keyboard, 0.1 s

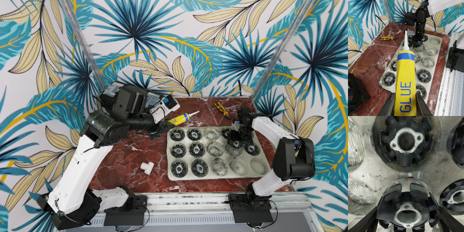R 376 783 425, -1 100 5, 100 1 3, 82. L -5 446 319, 72 57 39, 43 7 -90, 28. Camera 862, 1 79 62, 100 -2 0

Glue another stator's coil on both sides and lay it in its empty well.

R> a15 r10 w7 i7 e2 j3 x17 L> x3
